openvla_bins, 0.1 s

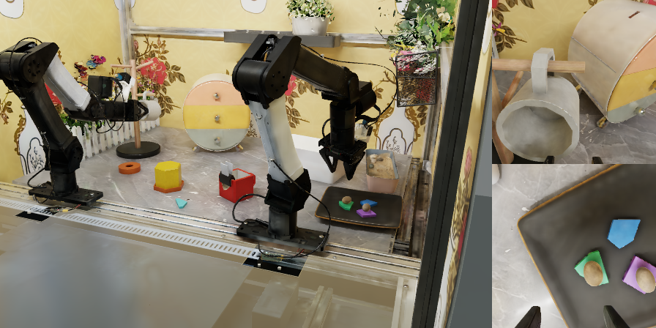R 243 18 1177, 11 81 58, 71 34 -61, 50. L -336 -171 1496, 50 -8 86, 86 4 -50, 26. Camera 528, 0 -94 -34

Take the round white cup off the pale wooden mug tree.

130 129 126 122 130 132 130 128 128 128 128 128 128 71
